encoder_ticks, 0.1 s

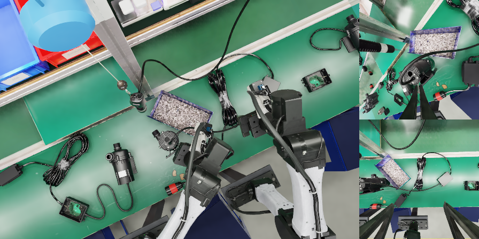R joints -14 79 99 -85 -6 -10, 278 -281 313, 45 0 -89, -3 -100 -1, 92. L joints -57 105 106 -77 -29 -6, 279 -48 230, 53 10 -84, -61 -65 -46, 3. Camera 286 -40 1087, 9 -4 -100, -43 -90 0
1890,2944,3179,1082,1985,1931,92,1396,3247,3249,1169,1716,1981,3

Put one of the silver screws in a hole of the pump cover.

1890,2944,3179,1082,1985,1931,92,1404,3298,3284,1141,1693,1891,0
